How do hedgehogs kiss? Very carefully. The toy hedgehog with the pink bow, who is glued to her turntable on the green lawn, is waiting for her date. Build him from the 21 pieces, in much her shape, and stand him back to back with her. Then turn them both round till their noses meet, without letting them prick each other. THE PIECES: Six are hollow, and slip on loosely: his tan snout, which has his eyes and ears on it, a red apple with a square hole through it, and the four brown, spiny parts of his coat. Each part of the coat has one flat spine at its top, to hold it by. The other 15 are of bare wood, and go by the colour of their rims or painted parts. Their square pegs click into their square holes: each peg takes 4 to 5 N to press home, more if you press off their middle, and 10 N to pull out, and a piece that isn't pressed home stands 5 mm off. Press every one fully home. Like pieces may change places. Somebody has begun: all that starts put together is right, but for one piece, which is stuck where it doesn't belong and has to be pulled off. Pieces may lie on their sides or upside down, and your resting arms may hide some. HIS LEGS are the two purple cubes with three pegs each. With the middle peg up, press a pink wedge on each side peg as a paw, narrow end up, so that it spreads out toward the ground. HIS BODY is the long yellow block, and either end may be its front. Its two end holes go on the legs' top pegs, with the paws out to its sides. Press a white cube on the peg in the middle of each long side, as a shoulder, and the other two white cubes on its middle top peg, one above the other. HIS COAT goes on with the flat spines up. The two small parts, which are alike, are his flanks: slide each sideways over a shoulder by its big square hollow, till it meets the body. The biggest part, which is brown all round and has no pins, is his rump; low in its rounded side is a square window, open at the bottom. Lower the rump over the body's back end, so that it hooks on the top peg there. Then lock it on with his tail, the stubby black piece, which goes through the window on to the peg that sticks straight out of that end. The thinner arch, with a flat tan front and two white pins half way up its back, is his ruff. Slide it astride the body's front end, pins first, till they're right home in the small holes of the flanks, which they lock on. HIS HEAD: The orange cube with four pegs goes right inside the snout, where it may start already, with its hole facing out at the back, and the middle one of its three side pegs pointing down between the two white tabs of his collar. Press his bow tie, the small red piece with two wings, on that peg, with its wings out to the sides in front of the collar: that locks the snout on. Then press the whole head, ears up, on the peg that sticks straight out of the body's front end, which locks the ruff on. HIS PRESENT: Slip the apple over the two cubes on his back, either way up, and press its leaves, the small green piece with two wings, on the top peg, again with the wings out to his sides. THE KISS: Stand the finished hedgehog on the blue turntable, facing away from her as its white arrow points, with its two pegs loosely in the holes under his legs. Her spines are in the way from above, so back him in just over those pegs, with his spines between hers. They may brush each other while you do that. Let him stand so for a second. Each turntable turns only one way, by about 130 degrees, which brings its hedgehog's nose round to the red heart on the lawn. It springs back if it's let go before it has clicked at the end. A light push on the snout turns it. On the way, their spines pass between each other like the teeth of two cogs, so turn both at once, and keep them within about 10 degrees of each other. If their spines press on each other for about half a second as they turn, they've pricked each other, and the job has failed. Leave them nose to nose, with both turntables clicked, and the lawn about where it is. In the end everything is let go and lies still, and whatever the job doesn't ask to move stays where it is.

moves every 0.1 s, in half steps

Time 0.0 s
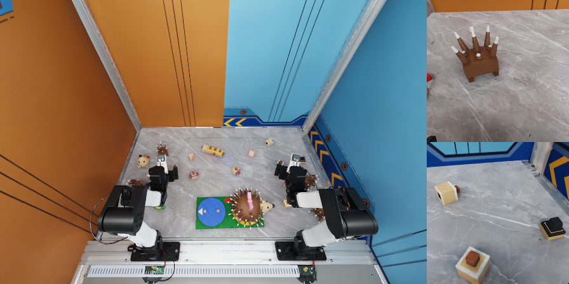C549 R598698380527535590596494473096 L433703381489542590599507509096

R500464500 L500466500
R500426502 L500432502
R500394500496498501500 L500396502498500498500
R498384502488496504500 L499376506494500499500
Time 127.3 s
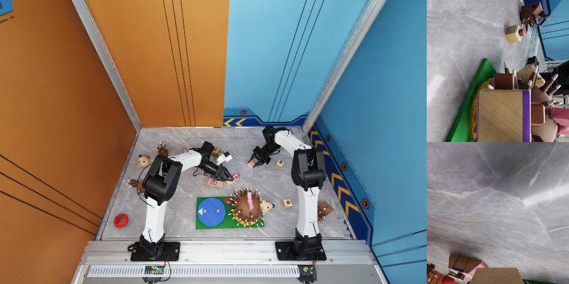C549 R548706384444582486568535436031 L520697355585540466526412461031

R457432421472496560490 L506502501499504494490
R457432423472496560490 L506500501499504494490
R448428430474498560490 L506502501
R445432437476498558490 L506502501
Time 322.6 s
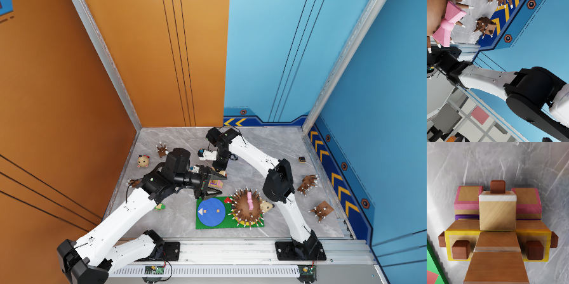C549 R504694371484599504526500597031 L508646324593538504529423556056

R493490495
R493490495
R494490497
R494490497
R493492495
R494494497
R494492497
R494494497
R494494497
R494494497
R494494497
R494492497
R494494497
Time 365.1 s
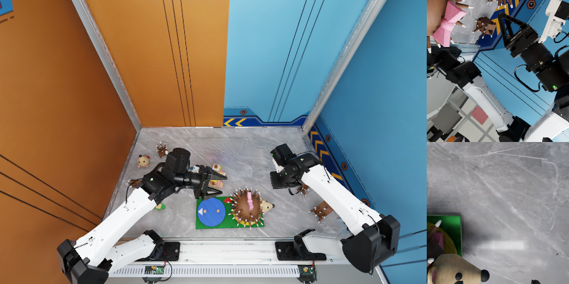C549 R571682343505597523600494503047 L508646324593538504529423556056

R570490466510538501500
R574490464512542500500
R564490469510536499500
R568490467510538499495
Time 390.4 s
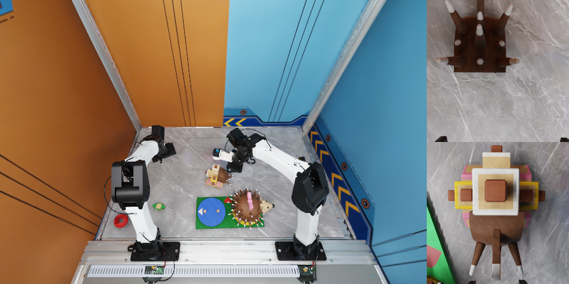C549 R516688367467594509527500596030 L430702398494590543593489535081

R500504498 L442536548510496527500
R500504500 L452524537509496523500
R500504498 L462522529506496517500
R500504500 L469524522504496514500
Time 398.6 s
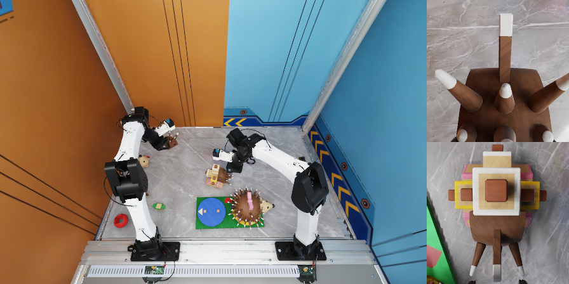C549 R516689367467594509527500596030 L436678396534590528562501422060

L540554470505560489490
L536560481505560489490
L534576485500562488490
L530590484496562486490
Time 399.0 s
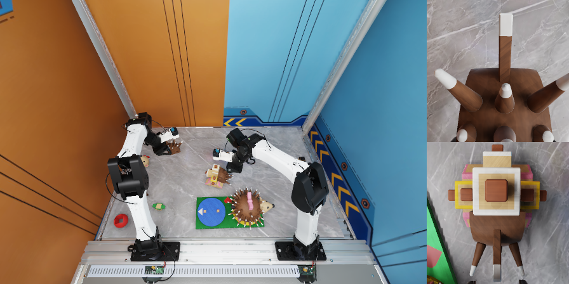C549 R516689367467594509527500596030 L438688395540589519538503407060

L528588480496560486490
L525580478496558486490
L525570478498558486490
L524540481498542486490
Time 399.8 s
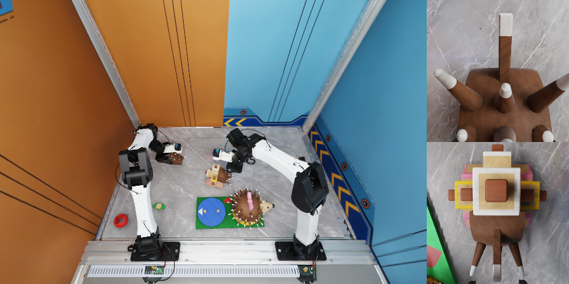C549 R516689367467594509527500596030 L438710396544590502495504400060

L532522471488518485490
L529514474490510485490
L527510476490506485490
L527510476490504487490
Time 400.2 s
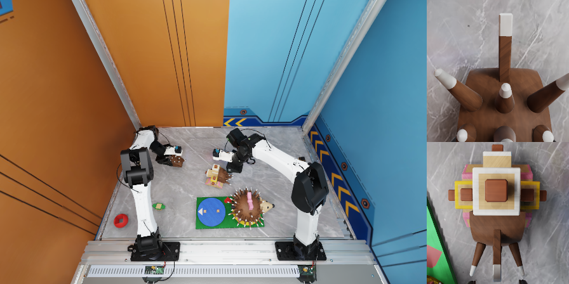C549 R516689367467594509527500596030 L439714395544590499490504401060

L529516474488502485490
L529516474488502485490
L525510472488500487490
L523504475488500487490
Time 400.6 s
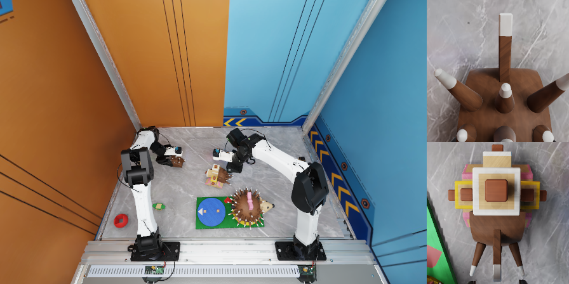C549 R516689367467594509527500596030 L438715396544590500489505401060

L523500475488500487490
L525498474488500487490
L527498474488500487490
L527498474488500487490
L527498474488500487490
L527498474488500487490
L525498472486500488490
L523498473486500488490
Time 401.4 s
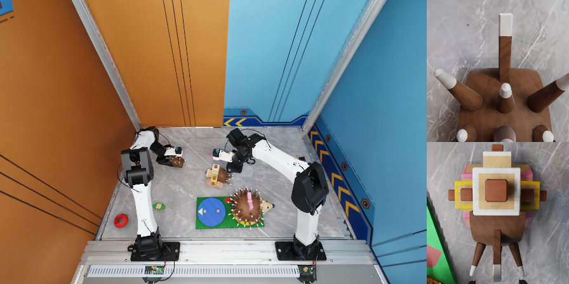C549 R516689367467594509527500596030 L439715395545589499489504401060

L519498477488500489490
L516500482491500491490
L514500484491500491490
L514502484491500493490
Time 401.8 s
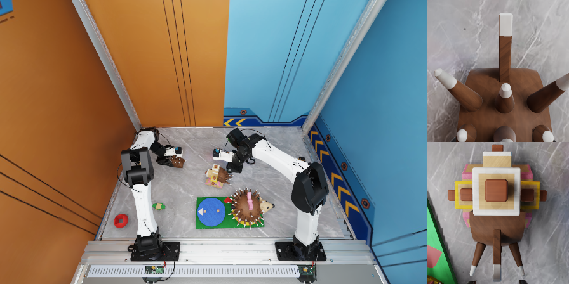C549 R516689367467594509527500596030 L439715395546589498489503401060

L514500484493500493490
L514498486493500493490
L512498486493500493490
L512498486493500493490
L512498486493500493490
L514498486493500493490
L514498486493500493490
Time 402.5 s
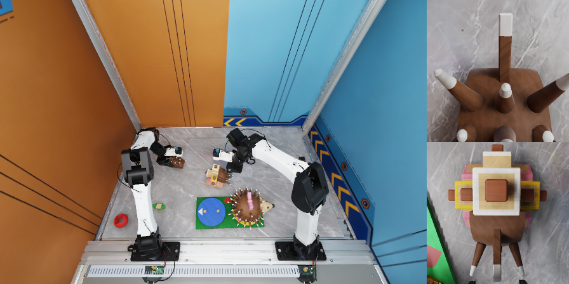C549 R516689367467594509527500596030 L440715394547588497489502401060

L511498488495500495490
L511500488495500495490
L509500489495500495490
L509500489495500495490
L509500489495500497490
L509500489495500497490
L509500489495500497490
L509498491
L509498491
L507498493
L507498493
L507498493
L507498493
L507498493
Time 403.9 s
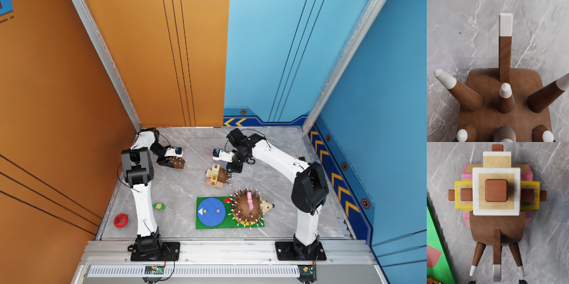C549 R516689367467594509527500596030 L440715394548588496490502401060

L507498493
L505498493
L505498495
L504498497
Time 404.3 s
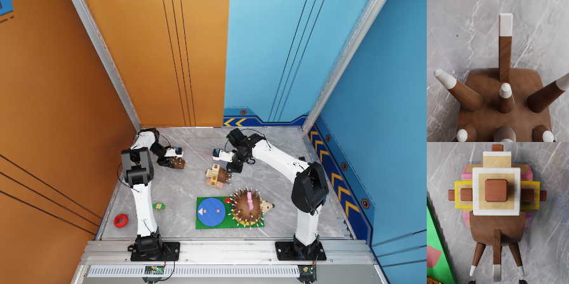C549 R516689367467594509527500596030 L441715393549587496490501401060

L502498498
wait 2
L502496500
hold
L502502500
L500508500
L500510500
L500512502
L499514506
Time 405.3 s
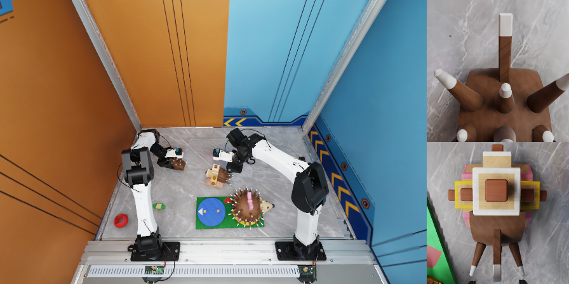C549 R516689367467594509527500596030 L441717392549587494490499401060

L499512508
L499510508
L499508508
L499508506
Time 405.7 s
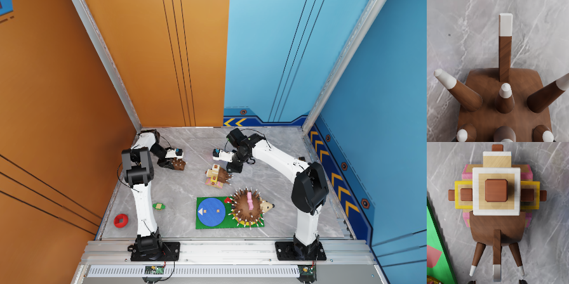C549 R516689367467594509527500596030 L441717392549587495490500401060

L499506506
L499506506
L499506506
L499506506
L499506506
L499506506
L499506504
L500504502
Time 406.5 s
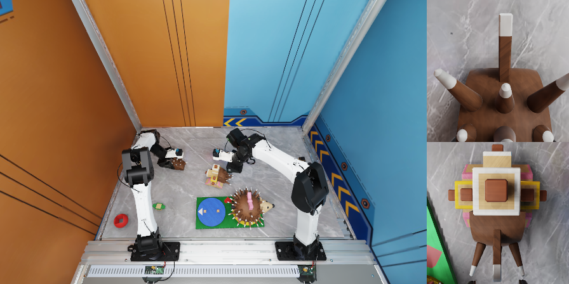C549 R516689367467594509527500596030 L441718392549587495490500401060

hold
hold
hold
L500502502500500500518
L498502502500500500518
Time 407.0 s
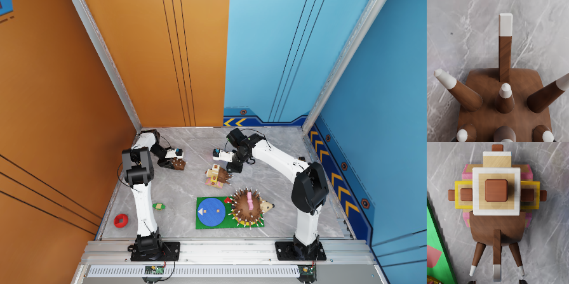C549 R516689367467594509527500596030 L441718392549587495490500401069

L500502502500500500515
hold
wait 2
R526494486500510498500 L486474500501500504500
R553490475499520496500 L472450500499500506500
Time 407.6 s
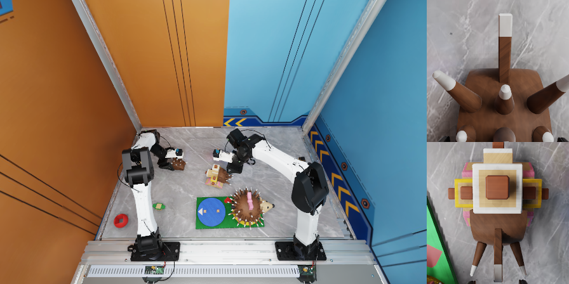C549 R517690367467594508527501596030 L441718392549587495490500401077

R564482469501522496500 L466438499499500508500
R569458474508526497500 L467426496501502522500
R568450479512528496500 L468426486499500538500
R551462487510522497500 L470416486500500548495
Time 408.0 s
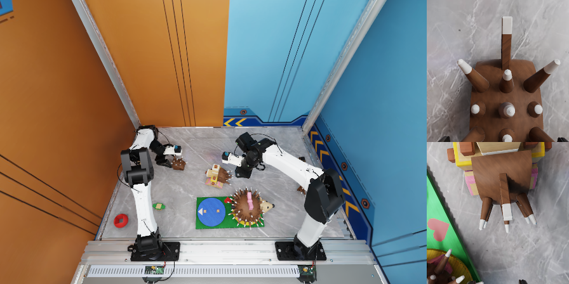C549 R528688360471595510539502592030 L438711393543590494489498401076

R530476496508514497500 L473396496508498555495
R514486502506508497500 L486384500514498557491
R510490501504506497500 L492386497514496559494
R508490501504504497500 L507408491512494561491
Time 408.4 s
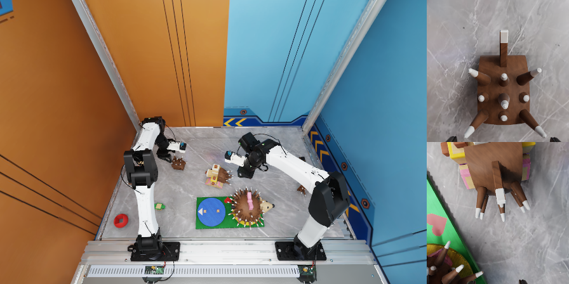C549 R530687360472595512542501591030 L441700394521598496486499401065

R508488501 L521428489510492561493
R508488501 L531446488511492563490
R508488501 L535452489513490563493
R508488501 L532452496517488564490
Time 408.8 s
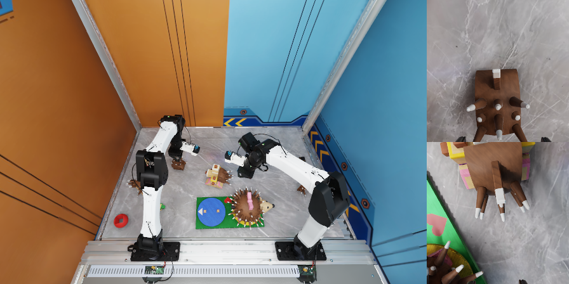C549 R530687360472595512542501591030 L450698391498600496483495402054

R508488501 L530452498521488564494
R506488499 L524470501521488564491
R504488499 L520496499515486565493
R504488497 L500524502513486563492
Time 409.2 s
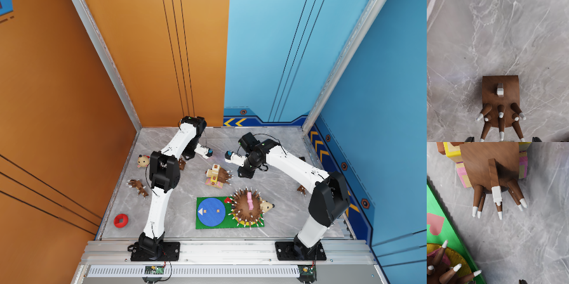C549 R531688360473595513543500590030 L463696390470595503484498401041

R504488497 L480532505512488557495
R504488497 L469522506513490549500
R504488497 L463504509513490537500
R504488497 L465502511512492533500
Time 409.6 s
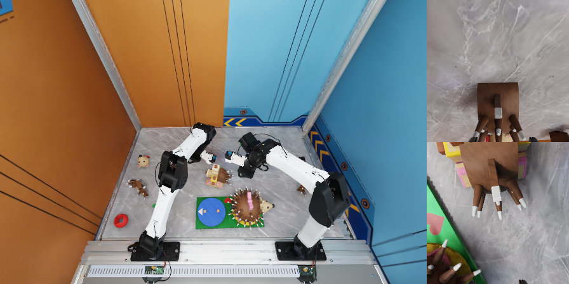C549 R531687360473595513543499590030 L463702390453588503488497401037

R502490498 L471502508512496531500
R502494498 L475506507510498529500
L479508507510500529500
L481506511510500527500
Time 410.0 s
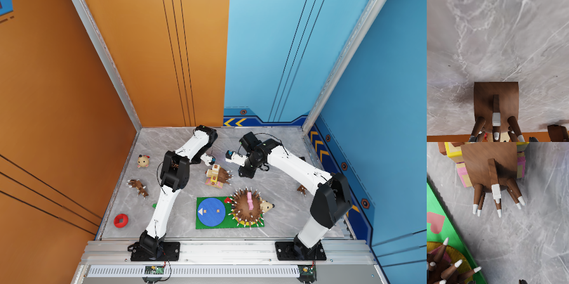C549 R531686360473595514543499590030 L462704389447584503489497401037

L481506511509498525500
L480504513509498525500
L482496513511500521500
L484486512510500517500
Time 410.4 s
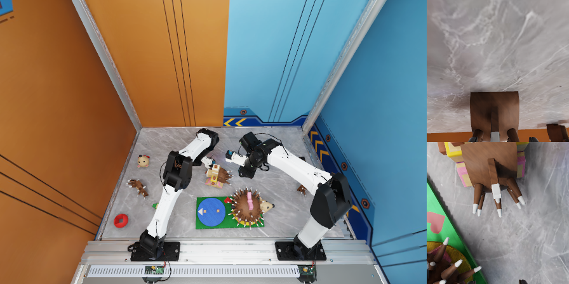C549 R531686360473595514543499590030 L462709389441581503490496401037

L484478512512500515500
L484478512510500513500
L485478510510500513500
L485480510510502513500
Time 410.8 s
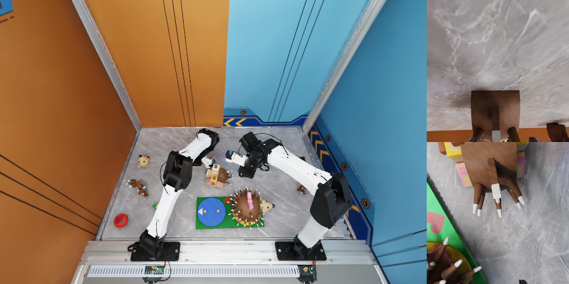C549 R531686360473595514543499590030 L461709389440580503490497401037

L485480510508502513500
L485480510508502511500
L485480510508502511500
L485480510508502511500
L485480510508502511500
L485480510508502511500
L485480510508502511500
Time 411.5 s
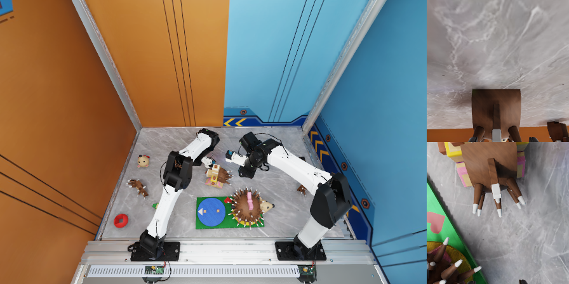C549 R531686360473595514543499590030 L461708390439579504490497401037

L487482510508500511500
L489484508507500507500
L493486505505500505500
L496490503
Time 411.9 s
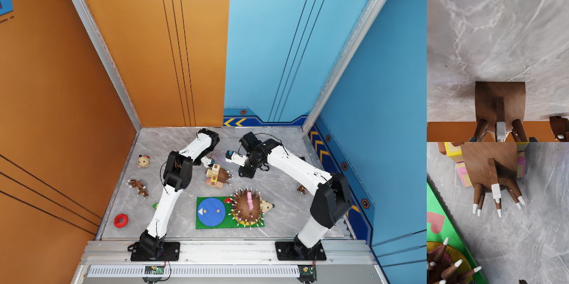C549 R531686360473595514543499590030 L460707390437577506489499401037

L496490503
L498490500
L498492500
L498492500
L498492500
L498492500
L498492500
L498492500
L500492500
L500492500
L500492500
L488504502
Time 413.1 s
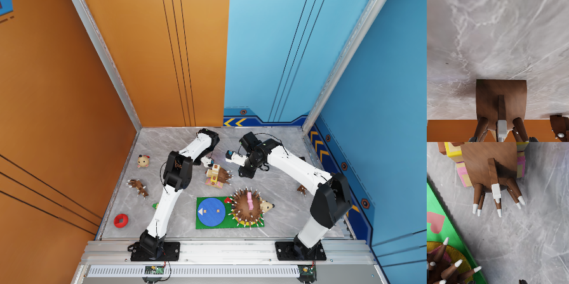C549 R531686360473595514543499590030 L460707391436577506489499401037

L480514503
L475520505
L477512511504502497500
L476502519508504497500
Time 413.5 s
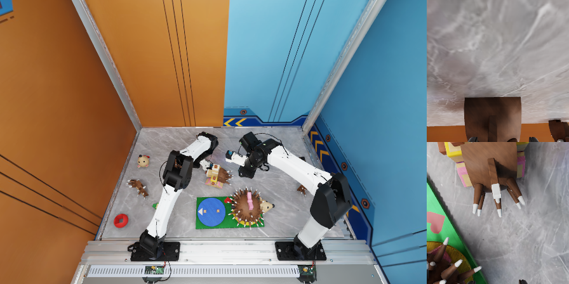C549 R531686360473595514543499590030 L457713389435575504489496401037

L478496519508504497500
L482490519509502495500
L487484520509502495500
L484486516509502495500
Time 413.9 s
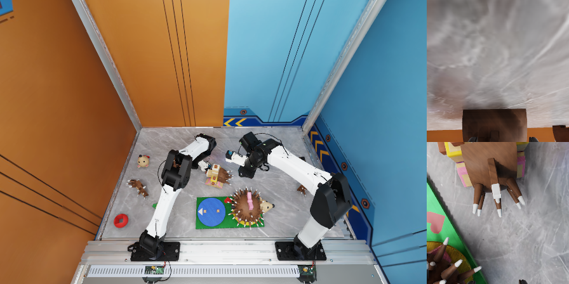C549 R531686360473595514543499590030 L455715390435576505488497401037

L484488514508502497500
L485486512506500497500
L487486512
L489486512
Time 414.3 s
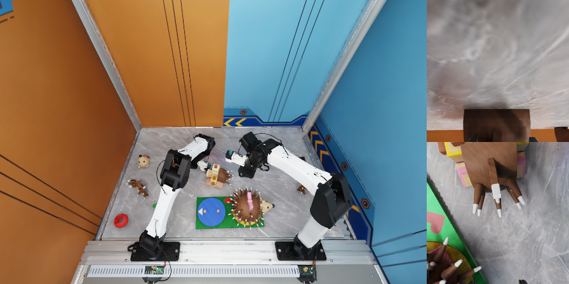C549 R531686360473595514543499590030 L454715390435576506488498401037

L491486511
L493486509
L493486511
L493486511
L493486511
L493486511
L493486511
L493486509
L497486508
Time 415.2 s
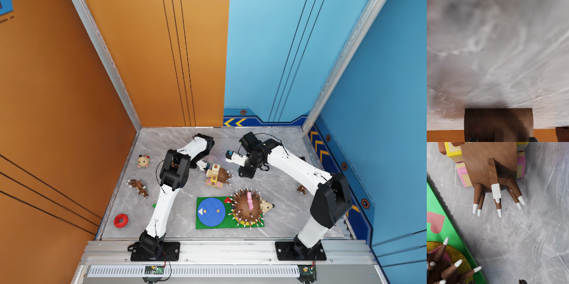C549 R531686360473595514543499590030 L453715391435576506488498401037

L499486506
L503486504
L503486504
L503486504
L503486504
L503486504
L503486504
